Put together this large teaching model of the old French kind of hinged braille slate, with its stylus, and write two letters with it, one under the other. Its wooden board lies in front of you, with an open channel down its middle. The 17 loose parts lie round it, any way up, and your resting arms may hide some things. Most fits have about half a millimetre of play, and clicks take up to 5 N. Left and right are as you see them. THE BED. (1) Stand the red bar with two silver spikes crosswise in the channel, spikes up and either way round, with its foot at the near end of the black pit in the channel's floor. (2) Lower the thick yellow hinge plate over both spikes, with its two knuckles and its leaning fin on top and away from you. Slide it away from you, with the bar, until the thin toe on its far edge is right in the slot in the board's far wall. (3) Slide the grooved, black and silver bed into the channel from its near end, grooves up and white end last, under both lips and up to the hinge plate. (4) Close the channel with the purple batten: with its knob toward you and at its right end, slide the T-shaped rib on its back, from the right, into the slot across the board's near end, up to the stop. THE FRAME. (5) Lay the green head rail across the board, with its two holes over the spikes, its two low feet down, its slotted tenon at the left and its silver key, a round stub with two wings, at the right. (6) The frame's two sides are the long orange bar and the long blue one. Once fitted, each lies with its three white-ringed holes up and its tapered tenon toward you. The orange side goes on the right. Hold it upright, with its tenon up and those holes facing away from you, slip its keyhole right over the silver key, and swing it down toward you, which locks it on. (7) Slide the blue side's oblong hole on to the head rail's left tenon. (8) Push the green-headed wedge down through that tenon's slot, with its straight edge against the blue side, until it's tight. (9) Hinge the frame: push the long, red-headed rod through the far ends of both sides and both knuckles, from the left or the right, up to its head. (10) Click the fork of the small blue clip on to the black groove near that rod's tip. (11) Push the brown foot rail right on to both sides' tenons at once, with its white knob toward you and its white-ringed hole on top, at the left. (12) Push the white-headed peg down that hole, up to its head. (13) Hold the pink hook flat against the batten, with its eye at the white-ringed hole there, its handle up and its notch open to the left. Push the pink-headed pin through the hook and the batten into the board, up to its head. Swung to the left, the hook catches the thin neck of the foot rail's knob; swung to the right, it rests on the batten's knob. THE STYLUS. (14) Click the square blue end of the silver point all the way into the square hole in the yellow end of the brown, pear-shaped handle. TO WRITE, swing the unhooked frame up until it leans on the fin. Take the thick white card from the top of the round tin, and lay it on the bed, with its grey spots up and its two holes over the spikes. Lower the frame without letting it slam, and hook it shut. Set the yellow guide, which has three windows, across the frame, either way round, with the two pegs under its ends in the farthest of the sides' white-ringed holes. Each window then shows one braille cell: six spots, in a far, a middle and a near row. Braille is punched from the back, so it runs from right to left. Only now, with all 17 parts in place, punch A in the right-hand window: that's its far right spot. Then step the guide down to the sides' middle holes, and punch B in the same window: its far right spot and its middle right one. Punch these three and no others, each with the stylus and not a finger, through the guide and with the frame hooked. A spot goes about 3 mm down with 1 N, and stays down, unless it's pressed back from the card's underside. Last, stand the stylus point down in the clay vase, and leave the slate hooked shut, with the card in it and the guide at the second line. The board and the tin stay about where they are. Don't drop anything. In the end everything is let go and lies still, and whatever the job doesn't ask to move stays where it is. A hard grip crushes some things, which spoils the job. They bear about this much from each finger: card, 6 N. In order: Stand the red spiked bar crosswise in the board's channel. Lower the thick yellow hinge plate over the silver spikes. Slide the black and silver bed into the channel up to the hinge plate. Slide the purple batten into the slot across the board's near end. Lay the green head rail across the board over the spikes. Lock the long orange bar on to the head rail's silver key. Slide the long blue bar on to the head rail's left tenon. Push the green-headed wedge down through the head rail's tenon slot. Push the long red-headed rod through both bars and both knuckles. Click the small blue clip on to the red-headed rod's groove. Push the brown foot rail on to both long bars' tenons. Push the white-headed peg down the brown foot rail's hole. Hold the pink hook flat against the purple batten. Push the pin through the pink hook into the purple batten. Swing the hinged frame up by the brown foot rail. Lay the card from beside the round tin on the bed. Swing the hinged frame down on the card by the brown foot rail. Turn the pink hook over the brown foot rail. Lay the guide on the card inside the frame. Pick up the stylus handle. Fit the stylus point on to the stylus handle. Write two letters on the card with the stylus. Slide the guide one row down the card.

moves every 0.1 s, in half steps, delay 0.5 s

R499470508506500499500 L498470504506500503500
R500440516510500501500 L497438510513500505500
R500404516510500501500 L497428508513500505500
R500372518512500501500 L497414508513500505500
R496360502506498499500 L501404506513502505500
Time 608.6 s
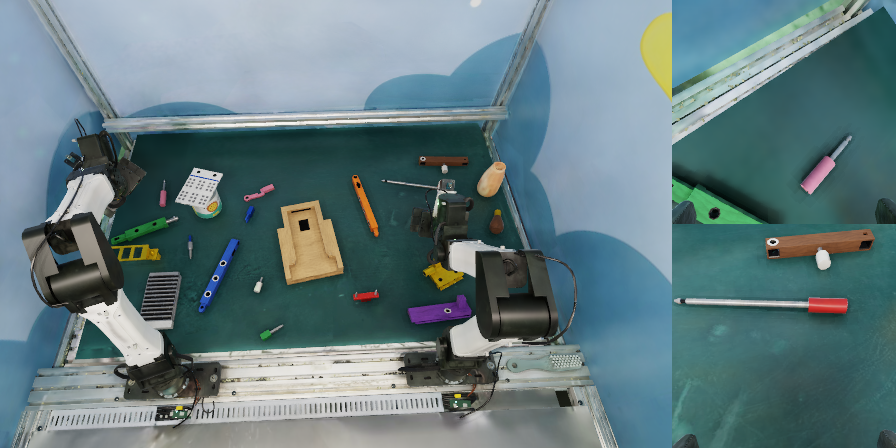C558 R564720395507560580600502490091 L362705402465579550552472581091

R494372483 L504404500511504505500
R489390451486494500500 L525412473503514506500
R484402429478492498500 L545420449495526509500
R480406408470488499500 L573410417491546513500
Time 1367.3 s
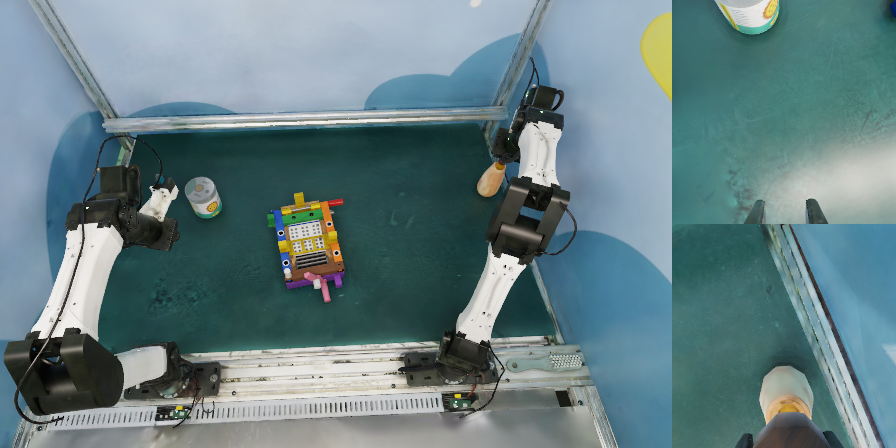C558 R610699427514586548595501470034 L409694361509591540598500479020

R498506498
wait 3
R498496498
R498492500
R498488500
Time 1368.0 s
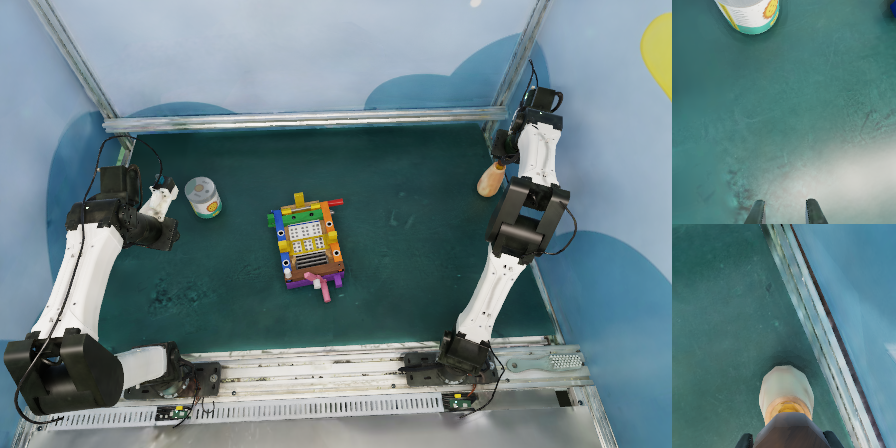C558 R610700427514587548595501470034 L409694361509591540598500479020

R498488500
R498488500
R498488500
R498488500
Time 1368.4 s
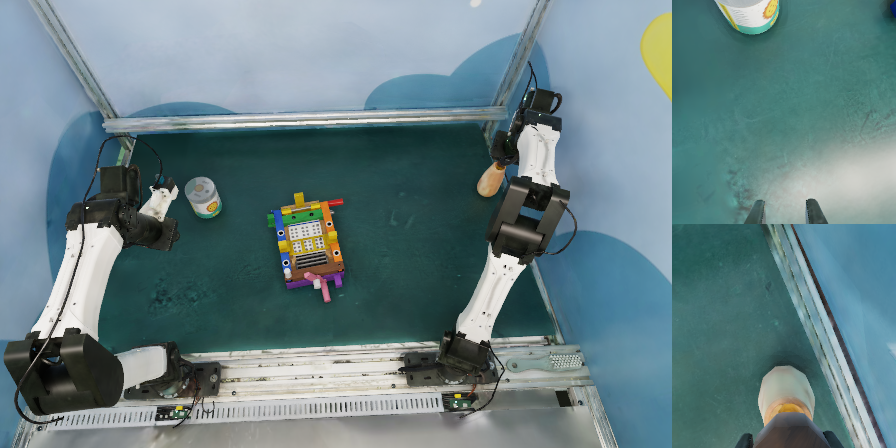C558 R610702427514587548595501470034 L409694361509591540598500479020

R498488500
R498488500
R500488498
R500488498
R500488498
R500488498
R500488498
R500496500
R500506500
R500514500
R500522500
R500522500
R500520500
R502516502
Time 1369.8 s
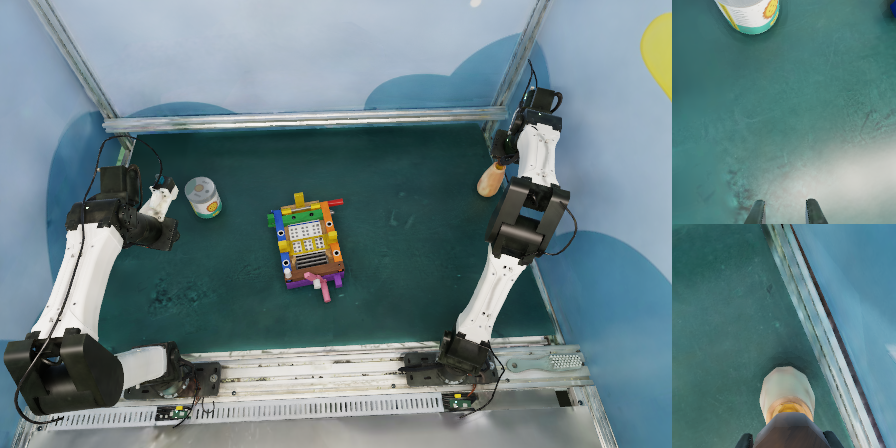C558 R609700427515586549595501470034 L409694361509591540598500479020

R500500500
hold
hold
hold
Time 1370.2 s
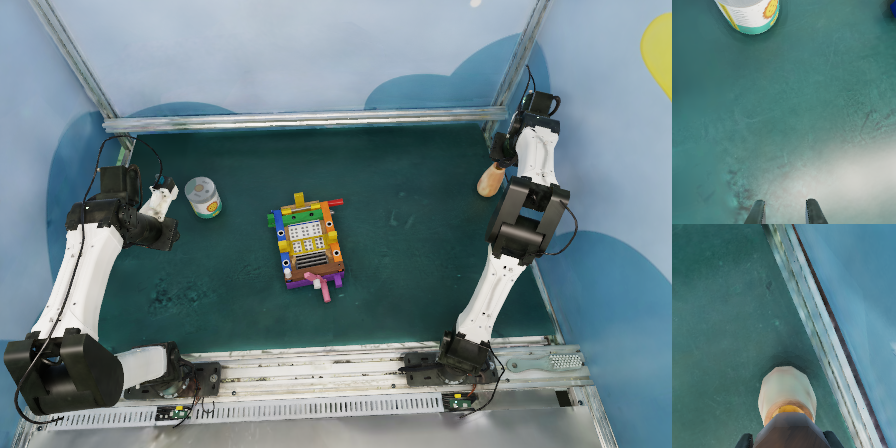C558 R609703427515586549595501470034 L409694361509591540598500479020

hold
hold
hold
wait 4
R500504502
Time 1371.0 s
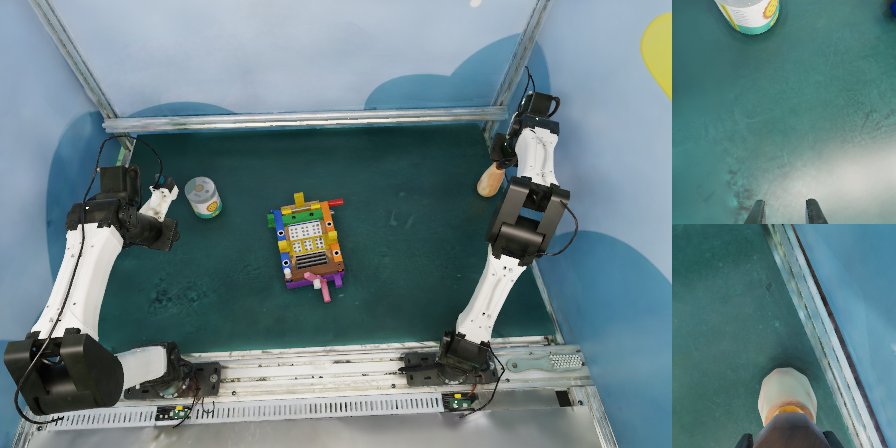C558 R609703427515586549595501470034 L409694361509591540598500479020

R500504502
R500504502
R500506500
R500508500
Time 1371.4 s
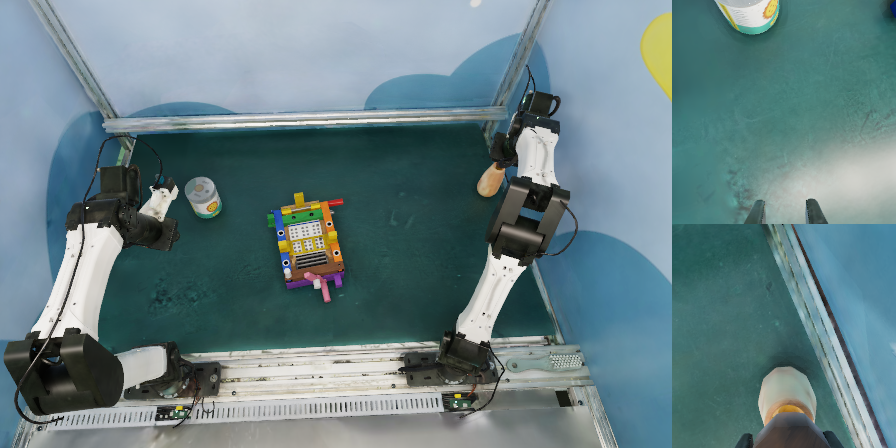C558 R609702427515586549595501470034 L409694361509591540598500479020

R500508500
R500508500
R500508500
R500508500
R500508500
R500508500
R500508500
R500508500
R500506500
R500506500
R500506500
R500506500
R500506500
R500506500
R500506500
R500506500
R500506500
R500504500
hold
R500506500
R500510500
R500514500
R500516500
R500518500
R500516500
R500514500
R500514500
R500514500
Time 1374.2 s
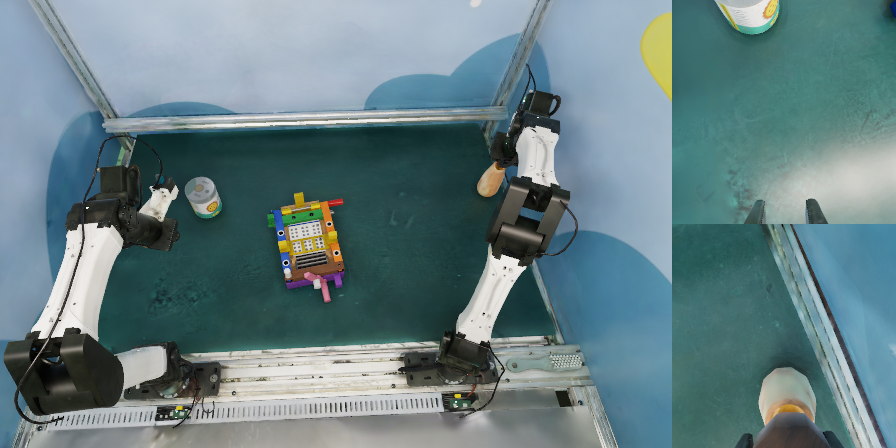C558 R609702427515586549595501470034 L409694361509591540598500479020

R500512500
R500512500
R500512500
R500512500
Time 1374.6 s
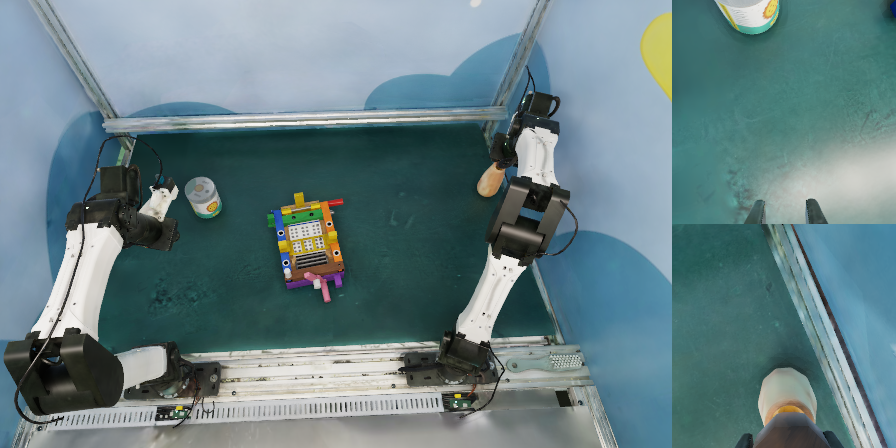C558 R609703427515586549595501470034 L409694361509591540598500479020

R500512500
R500512500
R500512500
R500512498
R499512494
R497514492
R500500500500500500490
R500500500
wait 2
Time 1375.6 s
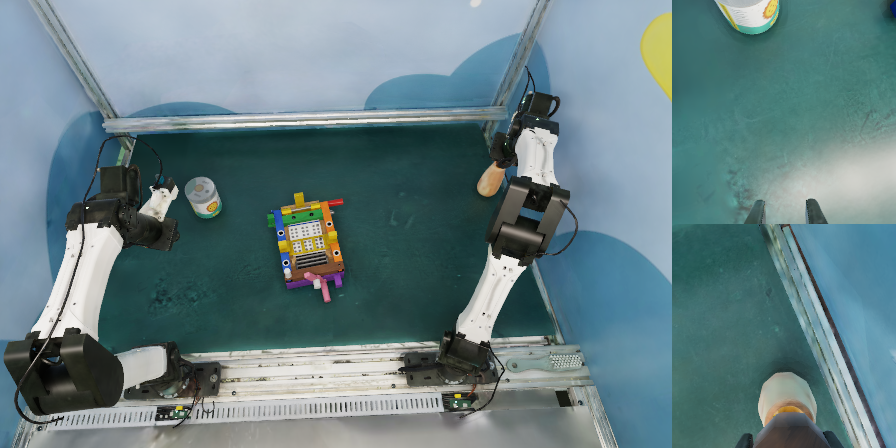C558 R610703428515585551595501470034 L409694361509591540598500479020

hold
hold
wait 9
R500498504
R502498504
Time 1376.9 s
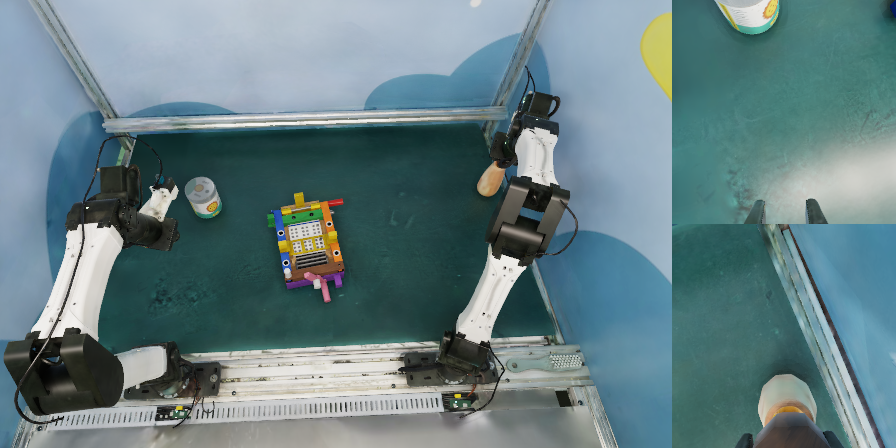C558 R610703428516584551595501470034 L409694361509591540598500479020

hold
R500498500
R500498498
R500498496498500500490
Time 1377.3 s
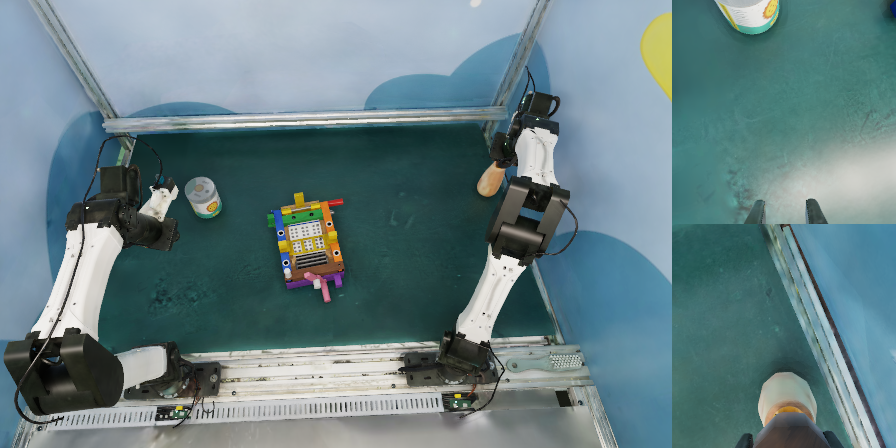C558 R610703428515585551595501470034 L409694361509591540598500479020

R499496494
R501496492496500502490
R501494494
R502492496
R502488496
R502488496
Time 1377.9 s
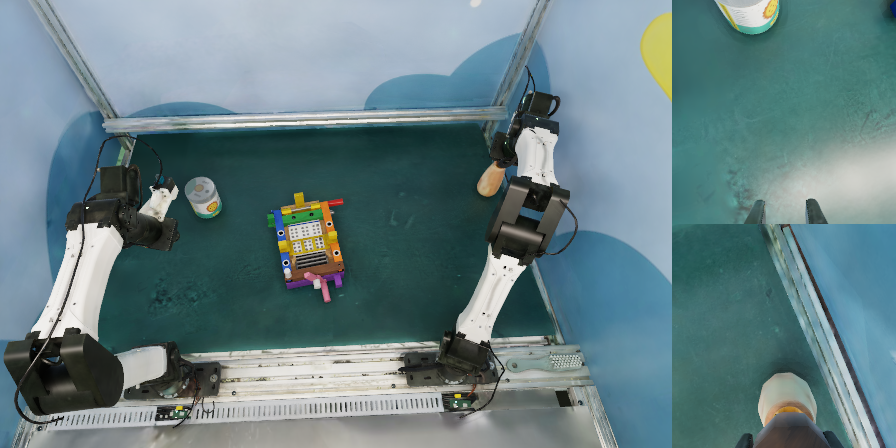C558 R610703428515585550595501470034 L409694361509591540598500479020

R502488496
R502488496
R502488496
R500488498
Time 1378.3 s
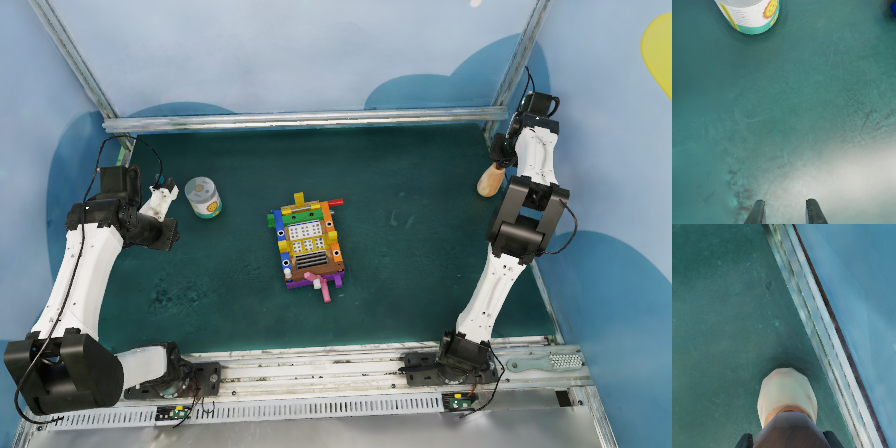C558 R609704427514586548595501470034 L409694361509591540598500479020

R498488498
R498488498
R498488498
R498488498
R498488498
R498488498
R498488498
R500490498
R500490498
R500490498
R502490500
R502490500
R502490500
R502490500
R502490500
R502490502
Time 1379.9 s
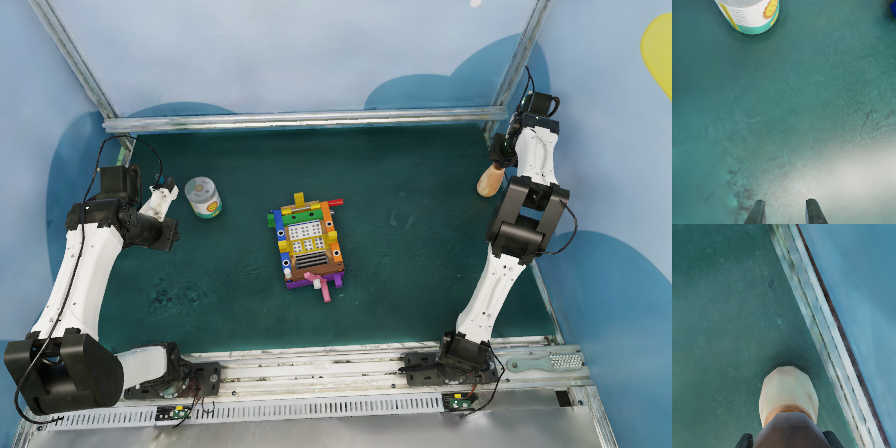C558 R609704427513587548596502471034 L409694361509591540598500479020

R504490502
R504490502
R502490502
R506488503504502496528
R511486505504504496528
R511484505506504495519
R511484507506504495500
R511484509506504495500
R511484509506504495500
R508454501511502493500
R505424491515502492500
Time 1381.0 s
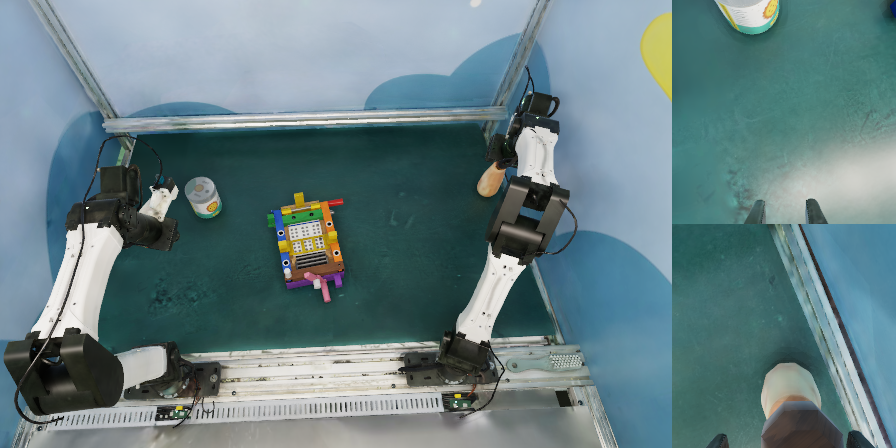C558 R609704427513587547596502471060 L409694361509591540598500479020

R487412475513500492500
R471412461509496495500
R441442440502488496500
R415478425494480499500
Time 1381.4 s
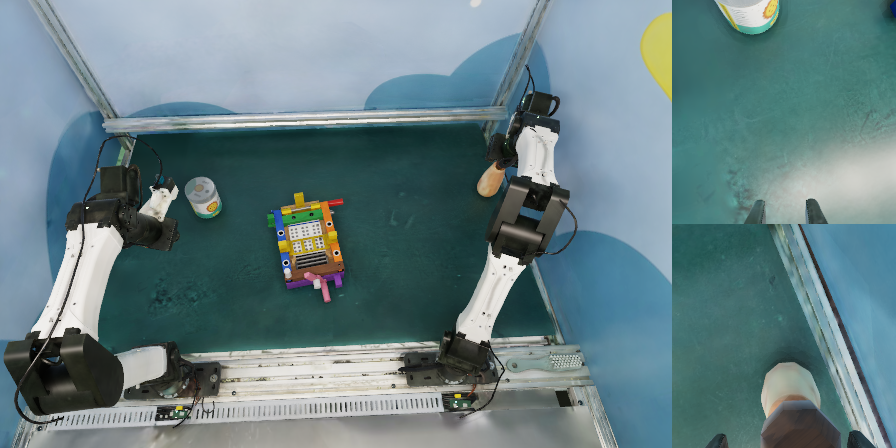C558 R609703427513587547596502471060 L409694361509591540598500479020

R384510412490468499500
R369518410492462499500
R370524396492458497500
R375524387494456497500
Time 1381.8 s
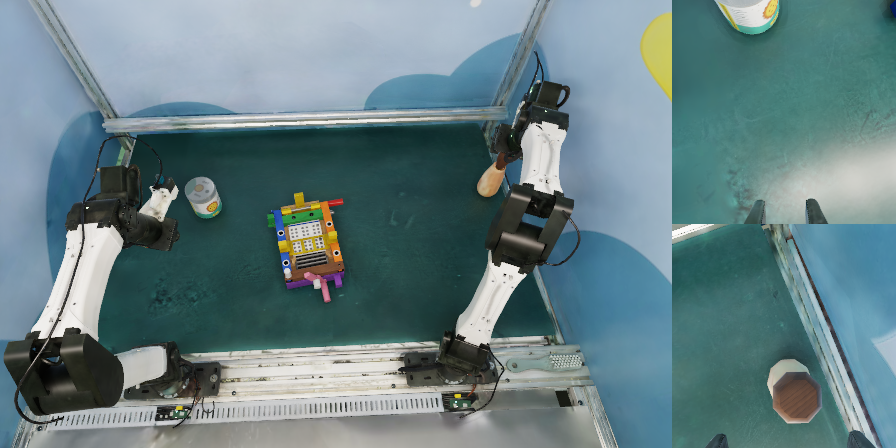C558 R607689422515583553596501471060 L409694361509591540598500479020

R384524378494454497500
R391524373494454497500
R406526376492456497500
R418530380490458497500
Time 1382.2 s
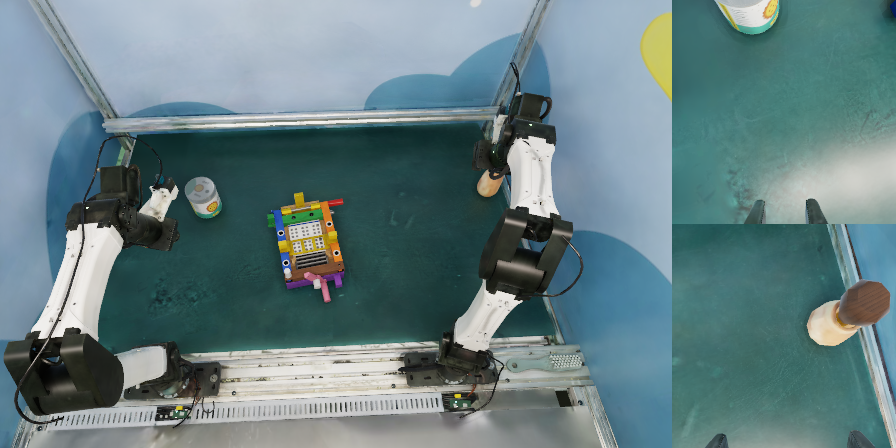C558 R588688406506586550599501487060 L409694361509591540598500479020

R441532406490468497500
R460532430490476497500
R480534464490486499500
R492534487488494499500
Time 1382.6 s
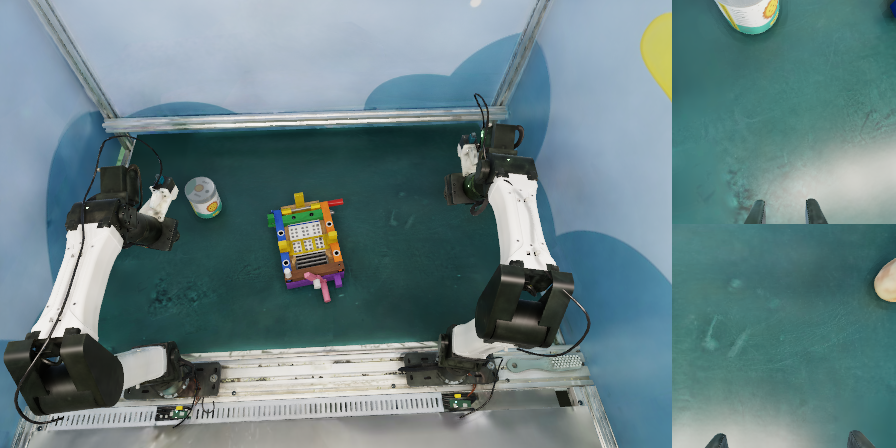C558 R568689385495587548599500511060 L409694361509591540598500479020

R496532498490498499500
R498528500492498499500
R498526502494498499500
R498526502494498499500
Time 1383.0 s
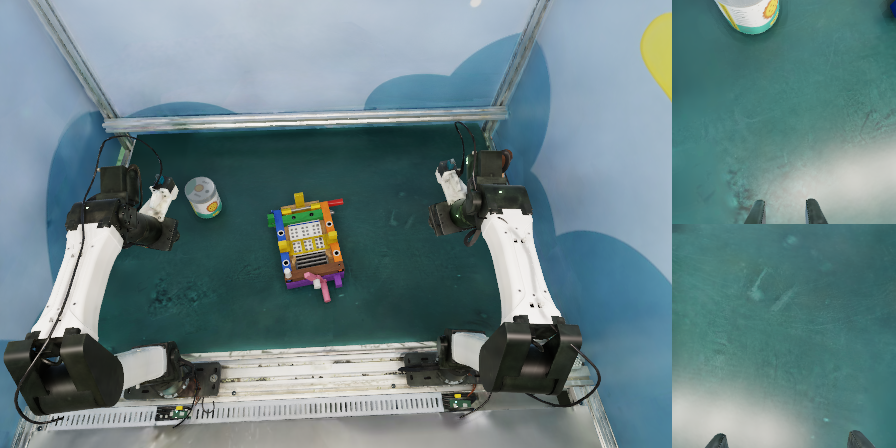C558 R558690370487588545596499528060 L409694361509591540598500479020

R498526502494500499500
R498526502494500499500
R498524502494500499500
R500524502494500499500
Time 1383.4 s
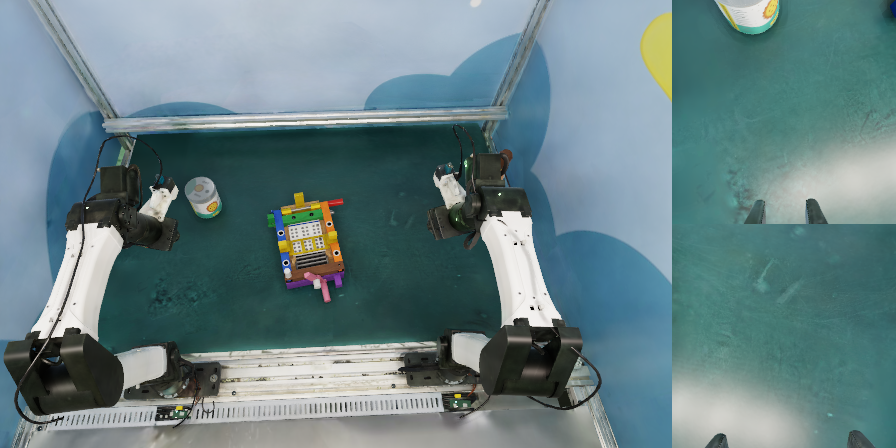C558 R558691368487589544596500529060 L409694361509591540598500479020

R500524502494500499500
R500524502494500499500
R500524502494500499500
R500524502494500499500
R498520504
R499512506
R501504508
R503500508
R503500508
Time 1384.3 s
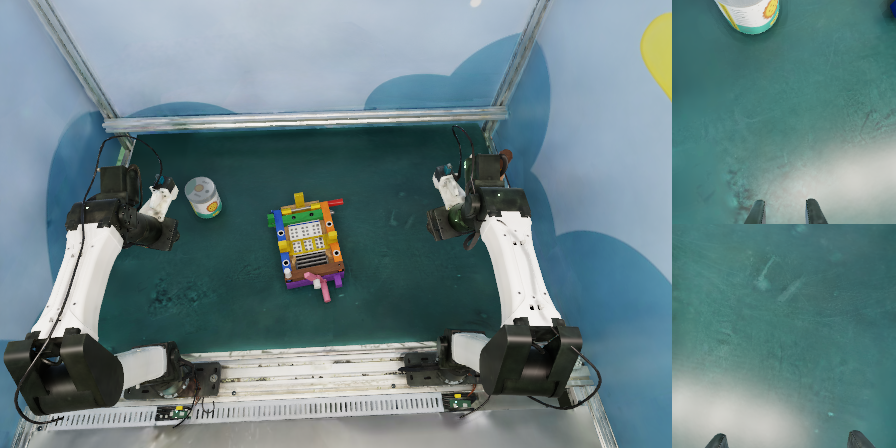C558 R557692368487589543595500530060 L409694361509591540598500479020

R503500506
R503500506
R503502506
R503502506
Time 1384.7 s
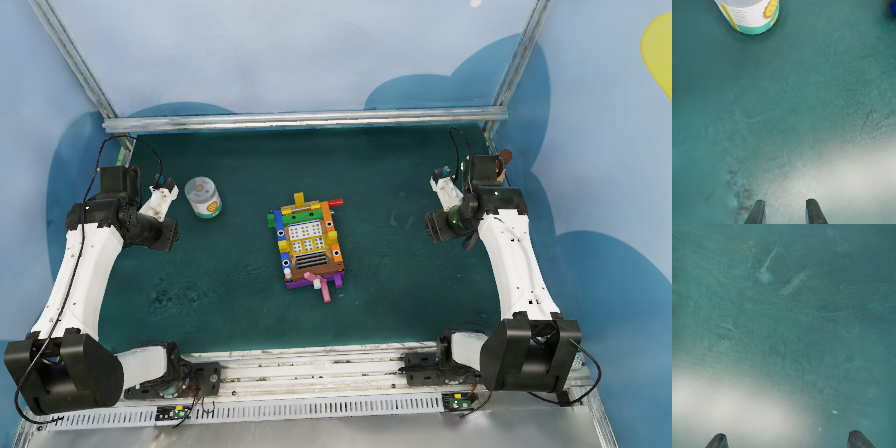C558 R557694368486591540595501530060 L409694361509591540598500479020

R502502504
R502500504
R502500504
R502500504
R485490512506498499511 L500500500500500500540
R466480520510492499511 L500500500500500500540
R441480517510488501517 L500500500500500500540
R427480512508488501512 L500500500500500500532
R420482507508488501506 L500500500500500500522
